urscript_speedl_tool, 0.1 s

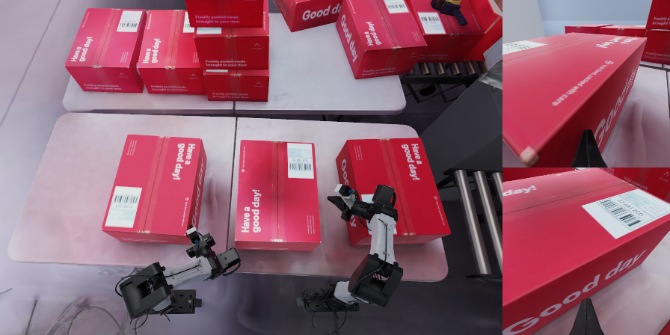R 304 1059 364, -74 47 48, 55 0 84, 0. L -214 1102 262, -50 13 85, 86 1 51, 0. Camera 1248, 1 91 42, 100 -1 0

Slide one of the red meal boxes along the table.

speedl(in_tool([0.000, 0.000, 0.000, 0.00, 0.00, 0.00]), a=5) # right
rq_move(255) # right
speedl(in_tool([-0.003, -0.036, 0.010, 0.04, 0.00, -0.05]), a=5) # left
rq_move(255) # left
